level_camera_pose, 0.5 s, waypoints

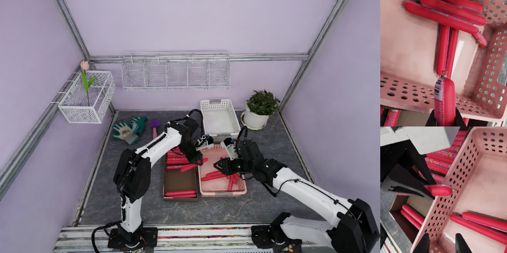R 123 716 367, -68 65 35, 73 51 46, 28. L 47 753 401, 49 85 -16, 36 -37 -85, 16. Camera 870, 0 77 64, 100 0 0
R531679342432565535573551546028 L512688350549585484536463415016

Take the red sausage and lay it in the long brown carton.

R538682344438578509539520590028 L499693348538592494519486403009
